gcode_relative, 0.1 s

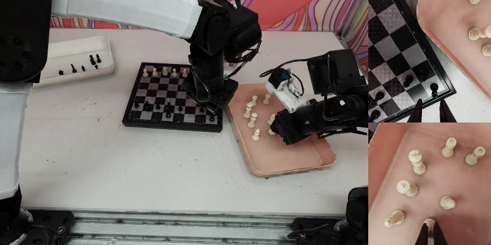R 243 -213 34, 50 29 -82, 51 -86 0, 8. L 270 -58 68, 22 -12 -97, -54 -84 -2, 18. Camera -141 -8 483, 66 2 -75, 3 -100 0

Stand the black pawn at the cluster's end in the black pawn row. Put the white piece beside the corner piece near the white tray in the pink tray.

T1 G91 G1 X0.0 Y0.0 Z0.0 A0.0 B0.0 C0.0 S2.9
T2 G91 G1 X0.0 Y0.0 Z0.0 A0.0 B0.0 C0.0 S17.4
